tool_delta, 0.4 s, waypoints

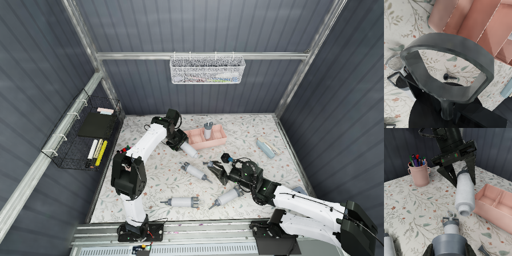R 91 689 356, -80 24 54, 56 0 83, 31. L -45 737 500, 41 90 16, 66 -41 63, 44. Camera 900, 0 77 64, 100 0 0

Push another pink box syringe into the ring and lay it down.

R486502509503489499488 L470476503501464471484
